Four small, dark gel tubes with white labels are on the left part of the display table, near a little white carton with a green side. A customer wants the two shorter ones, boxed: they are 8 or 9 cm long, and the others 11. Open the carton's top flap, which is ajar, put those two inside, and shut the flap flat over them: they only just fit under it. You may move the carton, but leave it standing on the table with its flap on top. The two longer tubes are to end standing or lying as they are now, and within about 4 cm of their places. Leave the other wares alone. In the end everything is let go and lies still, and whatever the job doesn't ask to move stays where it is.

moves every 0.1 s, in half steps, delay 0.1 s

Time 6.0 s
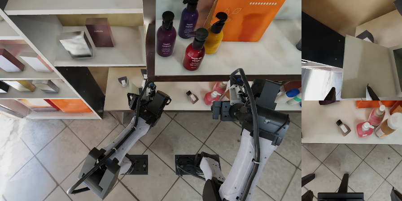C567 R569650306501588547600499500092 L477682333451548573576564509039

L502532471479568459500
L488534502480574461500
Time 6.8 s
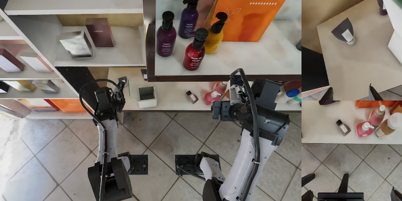C567 R569650306501588547600499500092 L454699346514571569588522459042

L491504626514578460500
L499504616513568465500
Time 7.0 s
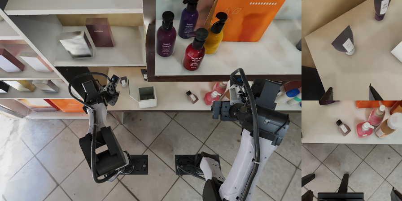C567 R569650306501588547600499500092 L450703356534569563582511444042

L520490590515554474500
L529478570514544481500
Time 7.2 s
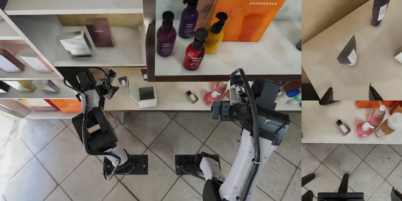C567 R569650306501588547600499500092 L450705364548566558574505433042

L529474541514530487500
L520478529514518491500
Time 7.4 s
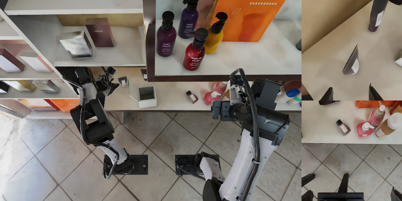C567 R569650306501588547600499500092 L450703367554564556569505428042

L519488514509512492500
L517494513505508493500
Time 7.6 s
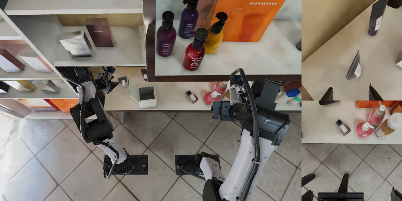C567 R569650306501588547600499500092 L451702367555562556568506427042

L515496513505508493500
L515496511503508493500
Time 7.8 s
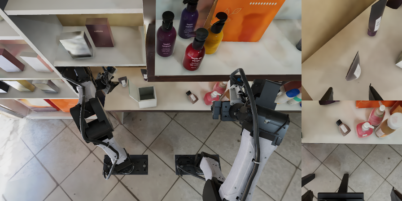C567 R569650306501588547600499500092 L451702368556562556567506426042

L512496510503506495500
L509498504
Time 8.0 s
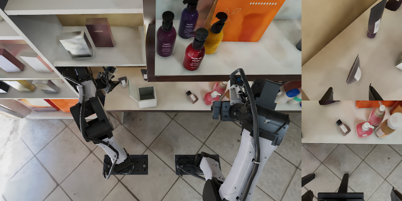C567 R569650306501588547600499500092 L452702368557561555566506425042

L505498503
hold
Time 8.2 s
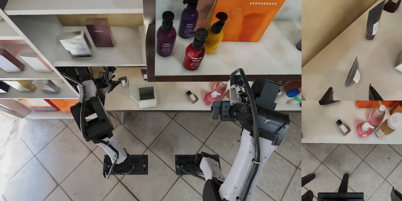C567 R569650306501588547600499500092 L453701369558560555565505425042

hold
hold
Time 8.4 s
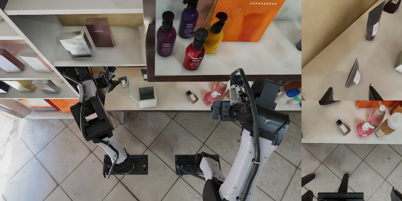C567 R569650306501588547600499500092 L453701369559559555565505425042

hold
L510516510497506496500
L523530522495514495500
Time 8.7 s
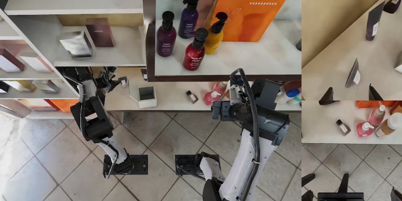C567 R569650306501588547600499500092 L453702370559559555565505424042

L530542525493512493500
L531542522494508493500
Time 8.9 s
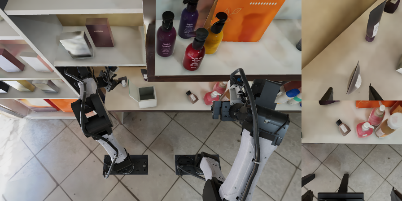C567 R569650306501588547600499500092 L456706372563560550562502421042

L522528516497504496500
L515514513
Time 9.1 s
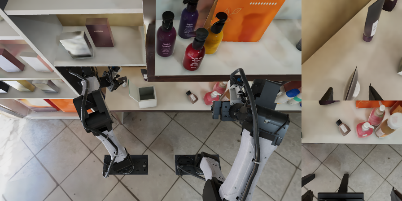C567 R569650306501588547600499500092 L458709373564560548560500420042

L506504507500500498477
L503500504500500498477
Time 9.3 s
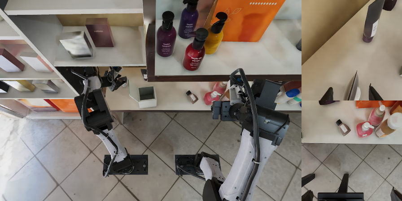C567 R569650306501588547600499500092 L459710374565559548559501419036

L498502502498498498489
hold
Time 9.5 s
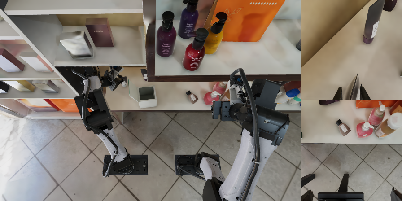C567 R569650306501588547600499500092 L459709374565559548559501419020

hold
hold
L500502498498498498486
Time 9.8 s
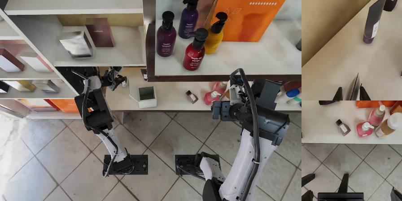C567 R569650306501588547600499500092 L459710374565559548559501419020

L500502498498500500486
L500502498498500500494
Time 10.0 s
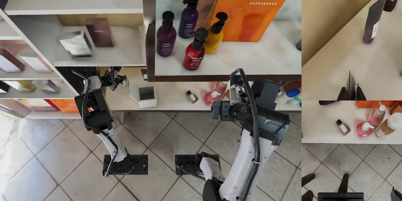C567 R569650306501588547600499500092 L459709374565559548559501419011

L500502498500500500495
L500502498500500500495
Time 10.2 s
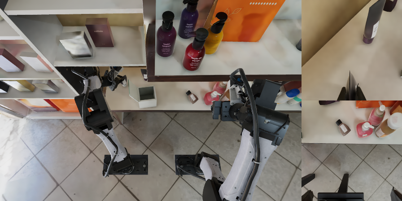C567 R569650306501588547600499500092 L459709374565559548559501419011

hold
hold
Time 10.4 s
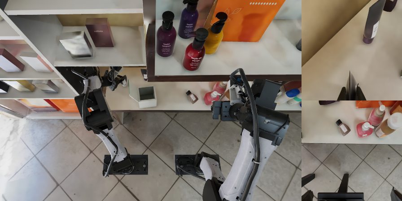C567 R569650306501588547600499500092 L459709374565559548559501419011

L493468475509488496490
L485434454517474494490
L490400420531462494490
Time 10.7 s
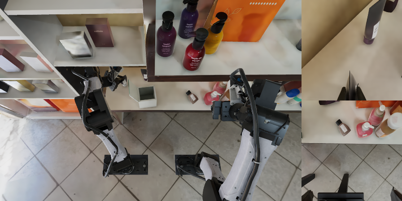C567 R569650306501588547600499500092 L460709372563557553562504421011

L487370407547452492490
L487362405551444492490
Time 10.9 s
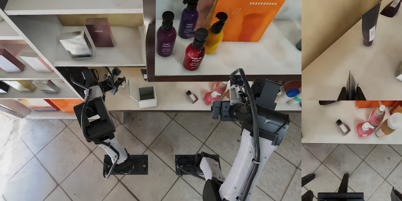C567 R569650306501588547600499500092 L458698366555547569570519431011

L487378409544438485490
L499390435532440477490
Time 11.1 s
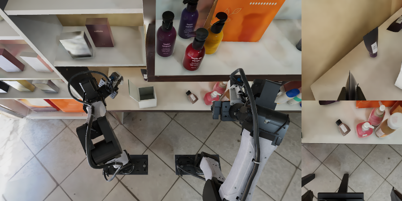C567 R569650306501588547600499500092 L459688360548535580575530441011

L508392460527440472490
L521378492527444470490
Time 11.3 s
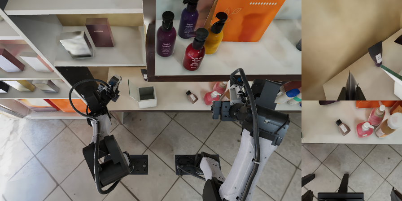C567 R569650306501588547600499500092 L460676355536521591585533459011

L524368509527444470490
L534406505509444465490
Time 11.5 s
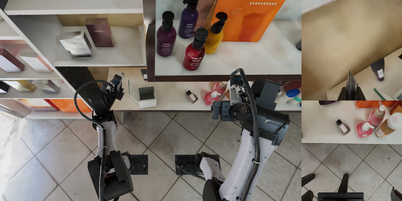C567 R569650306501588547600499500092 L467666355530513594590530467011

L542438496497446464490
L549498492487452466490
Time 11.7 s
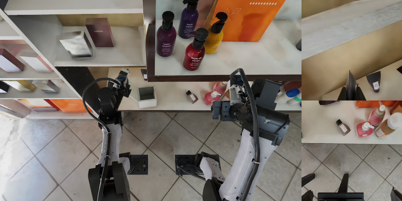C567 R569650306501588547600499500092 L475664355524515596594521473011

L548544494482456471490
L528546498485466477490
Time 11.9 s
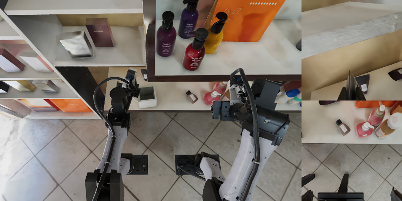C567 R569650306501588547600499500092 L484664354521517596596513477011

L513538502490474482490
L490514500500478488490
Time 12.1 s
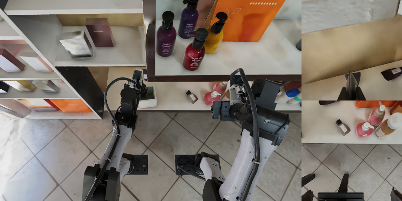C567 R569650306501588547600499500092 L487669355517522596598508481011

L485502499503482493490
L481502496501486496490
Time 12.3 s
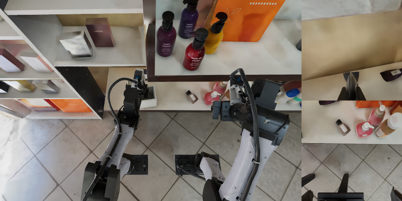C567 R569650306501588547600499500092 L487669355515521597598506483011

L483502495502488498490
L485500495502490500490
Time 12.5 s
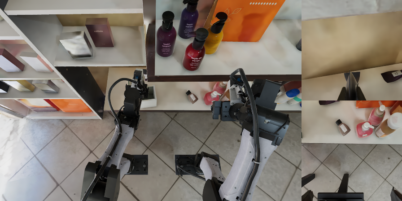C567 R569650306501588547600499500092 L487669355514521597599505485011

L485502495502492500490
L489500496502494500490
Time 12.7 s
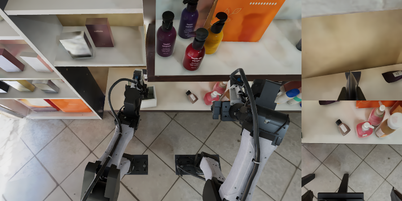C567 R569650306501588547600499500092 L486670355512521597599505486011

L493496495
L495492497
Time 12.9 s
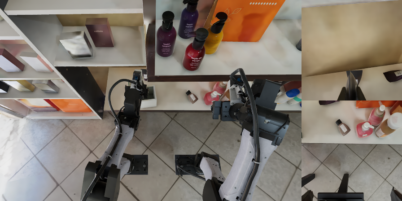C567 R569650306501588547600499500092 L486671355511522597599505488011

L498492498
L500494500
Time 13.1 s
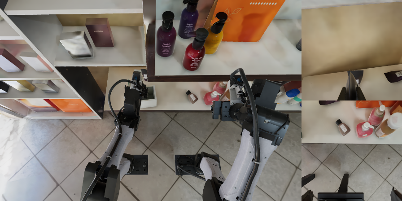C567 R569650306501588547600499500092 L485670354510521597599505488011

L500496500
hold
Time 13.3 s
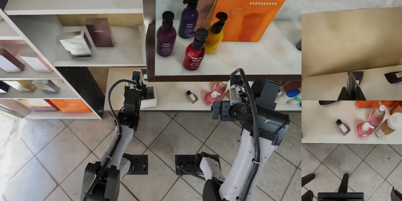C567 R569650306501588547600499500092 L485670354510520597599505488011

hold
hold
hold
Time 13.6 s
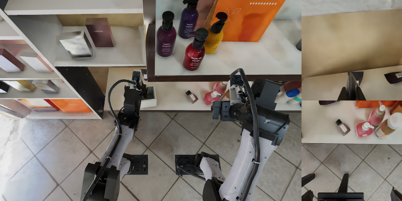C567 R569650306501588547600499500092 L485669354510520597599505488011

hold
L509522492491496496490
L515542483482492491490
L526562478473492489490
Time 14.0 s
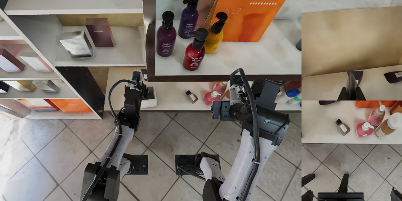C567 R569650306501588547600499500092 L487672353511524597599503488011

L526568478471490490490
L525558491475492489490
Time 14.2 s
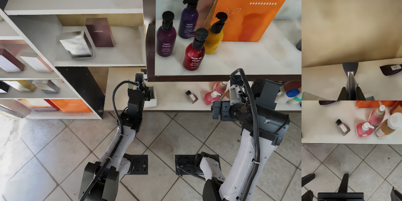C567 R569650306501588547600499500092 L490677351511531595599500489011

L525550501475492489490
L526556507472496491490
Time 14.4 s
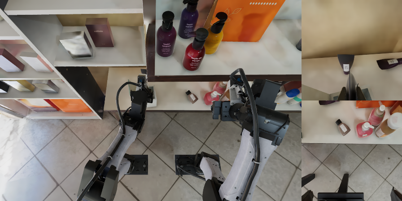C567 R569650306501588547600499500092 L492682350510538592599497490011

L531552510472500491490
L531550514472502493490
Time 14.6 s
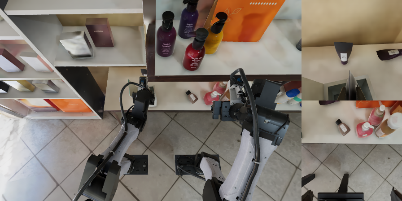C567 R569650306501588547600499500092 L493688350510547588600495491011

L533554514468504494490
L533556514467506497490
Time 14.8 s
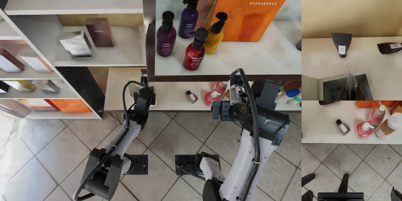C567 R569650306501588547600499500092 L494694350509555583600495493011

L534552516469506498490
L528536515479504498490
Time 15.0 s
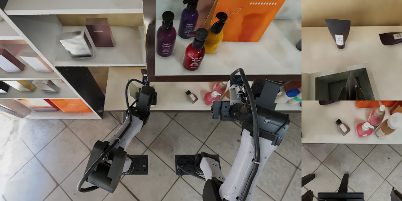C567 R569650306501588547600499500092 L496700350509563577600494492011

L521522512485504499490
L516508509493502497490
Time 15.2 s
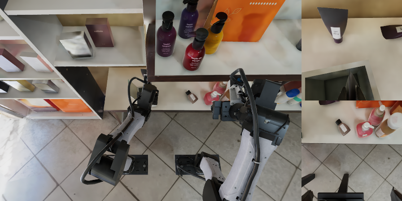C567 R569650306501588547600499500092 L497703350509567573600494492011

L515500511
L509506504496502501514
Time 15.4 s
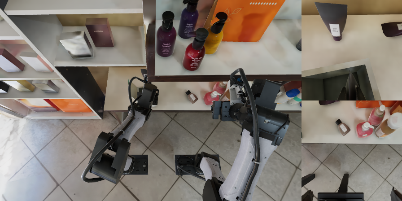C567 R569650306501588547600499500092 L497703350509568573600494493011

L504514499495500503507
L504512499
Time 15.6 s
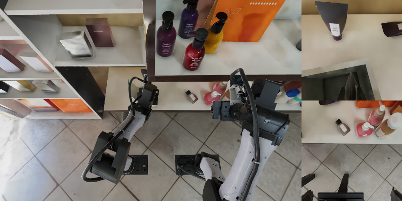C567 R569650306501588547600499500092 L497704350509568573600494493020

L504512499
L504512499
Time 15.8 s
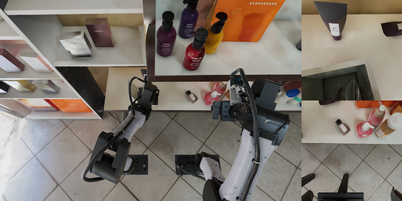C567 R569650306501588547600499500092 L497704350509568573600494493018

L504512499
L504512499
L504512499
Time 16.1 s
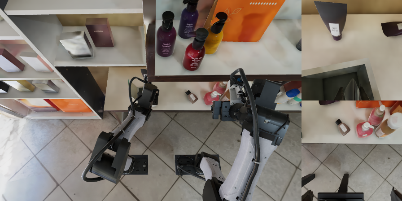C567 R569650306501588547600499500092 L497704350509569572600494493018

L502508502
L503500504
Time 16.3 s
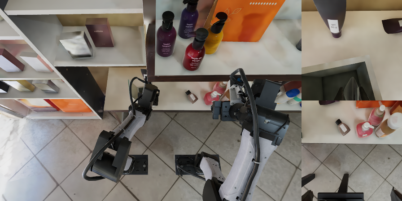C567 R569650306501588547600499500092 L497705350509570571600495492018

L503498504
L501498504
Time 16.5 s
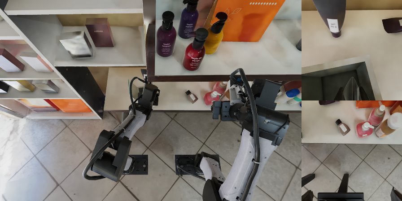C567 R569650306501588547600499500092 L497705350509570571600495492018

hold
hold
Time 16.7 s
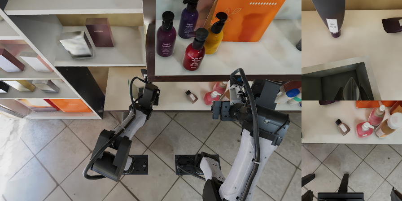C567 R569650306501588547600499500092 L498705350509570571600495492018

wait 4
L485474478507488494500
L471450457512476489500
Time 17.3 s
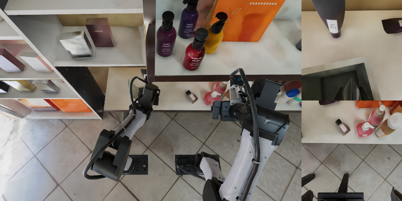C567 R569650306501588547600499500092 L497705350508570571600495493018

L525432450515472474523
L580432453515474462523
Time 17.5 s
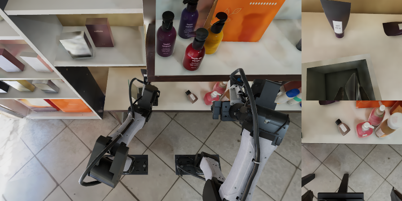C567 R569650306501588547600499500092 L498697346507565575600491499030

L617490472498474460511
L620522496488470460500
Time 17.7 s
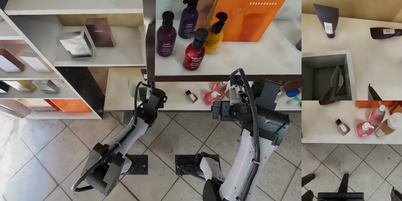C567 R569650306501588547600499500092 L509695342512564576598481500040

L617558511478466462500
L616574509474466460500
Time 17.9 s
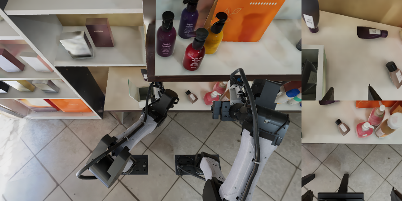C567 R569650306501588547600499500092 L520700343513568573596474508040

L625574511469466457500
L633570514466470454500
